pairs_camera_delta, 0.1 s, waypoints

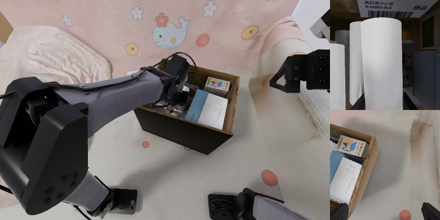R 298 -64 305, 3 1 100, 100 3 -3, 92. L 58 -28 559, 34 18 92, 90 24 -37, 38. Camera 565, -1 -49 -87

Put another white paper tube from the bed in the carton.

R: position x=+0 y=+0 z=+0 | L: position x=+0 y=-1 z=-2 rotation rx=+0.7 ry=-0.1 rz=-0.1 grip=-2
